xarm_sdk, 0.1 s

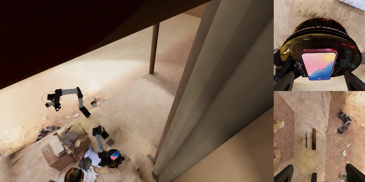R 277 -277 466, 49 -2 -87, -2 -100 1, 92. L 124 567 164, -23 4 -97, -5 -100 -3, 91. Camera 201 1102 1818, -47 -48 -74, -72 70 0
right.set_servo_cartesian([277.2, -277.3, 466.4, 179.1, -29.6, -0.9])
right.set_gripper_position(850)
left.set_servo_cartesian([124.5, 567.3, 164.4, -178.2, 13.5, -2.6])
left.set_gripper_position(839)

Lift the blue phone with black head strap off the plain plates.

right.set_servo_cartesian([277.2, -277.4, 466.5, 179.1, -29.7, -0.9])
left.set_servo_cartesian([120.9, 573.0, 146.5, -180.8, 13.5, -3.1])
left.set_gripper_position(847)
